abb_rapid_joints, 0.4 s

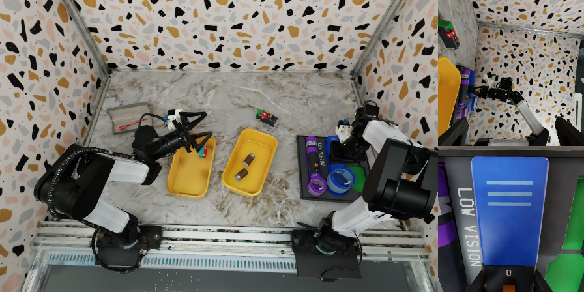R joints -18 92 54 -46 -2 -15, 273 -388 48, 12 0 -99, -6 -100 -1, 44. L joints -23 88 21 71 37 -101, 303 69 208, 51 -86 6, 9 13 99, 89. Camera -136 0 842, 50 3 -87, 3 -100 -2
T_ROB_R: MoveAbsJ [-18.3,92.0,54.0,-45.8,-2.5,-14.9], vmax, fine, tool0;
T_ROB_R: g_MoveTo 44.0;
T_ROB_L: MoveAbsJ [-23.2,88.3,21.2,71.3,36.8,-100.8], vmax, fine, tool0;
T_ROB_L: g_MoveTo 89.2;

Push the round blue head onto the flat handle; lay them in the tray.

T_ROB_R: MoveAbsJ [-21.2,91.9,54.3,-47.6,-6.9,-17.6], vmax, fine, tool0;
T_ROB_R: g_MoveTo 30.0;
T_ROB_L: g_MoveTo 90.1;
